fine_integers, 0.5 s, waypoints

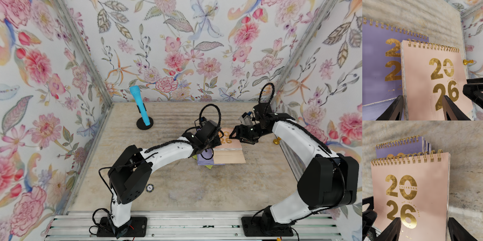R 355 -220 148, 24 43 -87, -3 -89 -45, 60. L 352 -107 146, 54 -49 -68, -5 -83 56, 50. Camera -61 60 798, 64 0 -77, 0 -100 0
35521,-21985,14793,-26632,1127,-3188,6044,35184,-10694,14648,24440,1603,7336,4951

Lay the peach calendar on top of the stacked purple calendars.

40088,-15138,16247,-25884,442,-3964,5994,37489,-8640,18474,23020,959,7389,4882
